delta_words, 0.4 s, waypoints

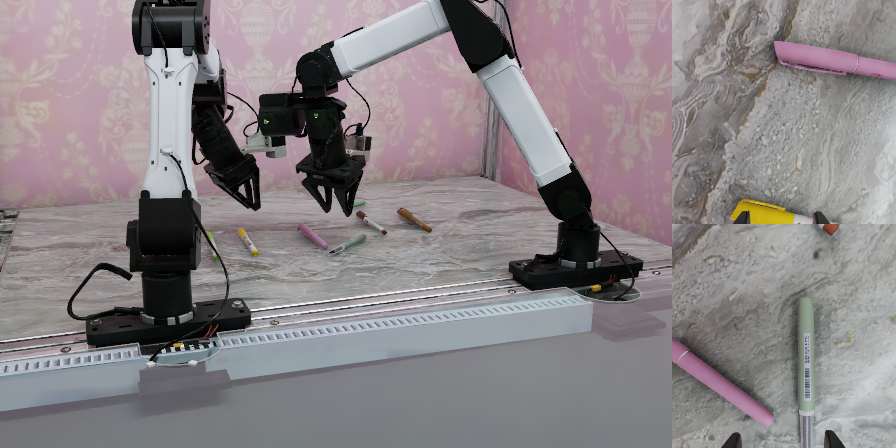R 2 303 1223, 14 94 30, 85 5 -53, 36. L -154 310 1288, 41 89 21, 50 -3 -86, 27. Camera 376, 0 26 96, 100 0 0

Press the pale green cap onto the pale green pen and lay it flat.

R right 12 down 4 near 6 tipnear 1 tipright 3 open 1 L right 7 up 3 away 12 tipaway 1 cw 21 tipright 1 open 1
